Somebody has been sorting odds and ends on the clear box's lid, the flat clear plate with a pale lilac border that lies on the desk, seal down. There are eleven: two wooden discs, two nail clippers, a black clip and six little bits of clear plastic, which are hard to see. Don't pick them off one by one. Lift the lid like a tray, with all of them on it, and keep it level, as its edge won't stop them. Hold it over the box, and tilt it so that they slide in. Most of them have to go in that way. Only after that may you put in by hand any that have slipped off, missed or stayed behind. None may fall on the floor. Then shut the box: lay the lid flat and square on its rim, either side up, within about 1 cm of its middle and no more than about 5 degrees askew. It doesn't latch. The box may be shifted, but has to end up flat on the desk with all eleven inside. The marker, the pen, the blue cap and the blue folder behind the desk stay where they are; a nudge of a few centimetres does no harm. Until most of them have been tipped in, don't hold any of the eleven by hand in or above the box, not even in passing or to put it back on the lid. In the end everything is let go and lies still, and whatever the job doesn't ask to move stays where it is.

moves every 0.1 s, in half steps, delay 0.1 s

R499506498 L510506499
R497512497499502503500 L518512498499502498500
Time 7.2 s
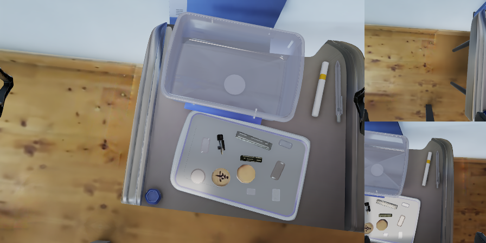C576 R569612284502588548600501494093 L433611291504588547600499493094

R492528490497504505492 L542528494496504495492
R488536483499506509492 L560538491496504493492
R489526485500504506495 L549528490496502495495
R487522487502506508492 L550528492498498494492
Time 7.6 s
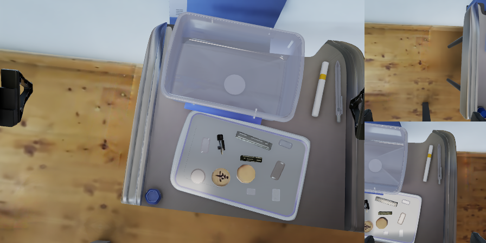C576 R568618282501590544600502493085 L441616290508589544599497488086

R484524490505506509492 L553530495499498492492
R482534485502506512500 L561540493498498492495
R480536483502506512492 L569542492497500491491
R479534488504506513492 L568540495497498491492
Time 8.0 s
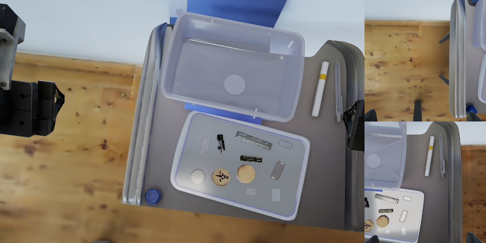C576 R567625279500591543599506489074 L452623288513590541599493484076

R479534488504506513500 L564538496497498491495
R477536489502506514492 L566538495497498491492
R477536489502506514492 L566540497497498491492
R478536490502506514500 L566542495497498491495
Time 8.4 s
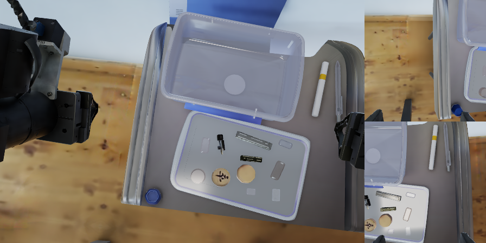C576 R565632277497591541598510485063 L464630286518591537597488481065

R477536489502504514492 L566544497497498491491
R475536489502504514492 L569548498495498491491
R475534489502504514500 L568546501496498493495
R475536489502504514492 L570548502496498493492
